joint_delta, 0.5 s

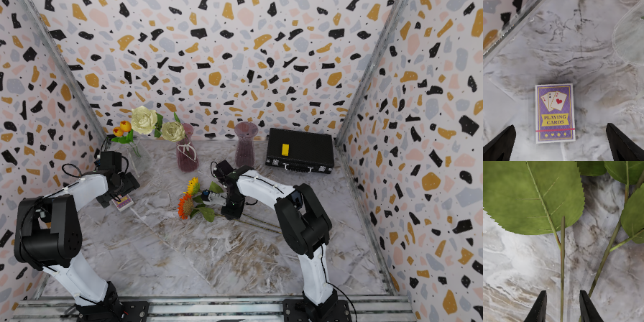R joints 39 116 87 -52 -7 -38, 315 -38 65, 5 17 -98, 97 -24 0, 33. L joints 5 102 64 -25 -17 -32, 405 390 76, 43 32 -84, 66 -75 5, 97. Camera -132 -60 888, 65 -2 -76, -1 -100 2

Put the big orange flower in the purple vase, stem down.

R500500500501500500501 L499520510472486498502
